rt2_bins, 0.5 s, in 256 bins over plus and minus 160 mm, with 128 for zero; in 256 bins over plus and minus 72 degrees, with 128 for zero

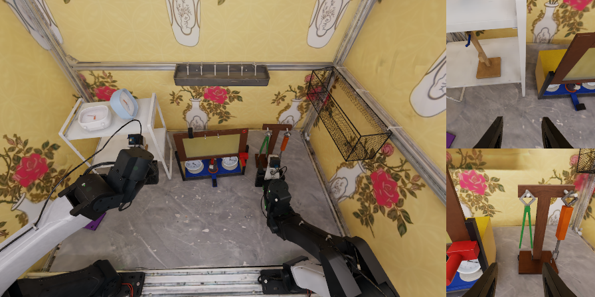R 372 -249 190, 100 -4 -8, -4 -100 0, 48. L 302 174 295, 83 6 -56, 5 -100 -4, 44. Camera -63 -63 801, 65 -2 -76, -2 -100 1

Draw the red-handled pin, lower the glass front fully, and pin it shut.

0 116 186 127 128 133 143 138 156 39 160 131 114 126 133
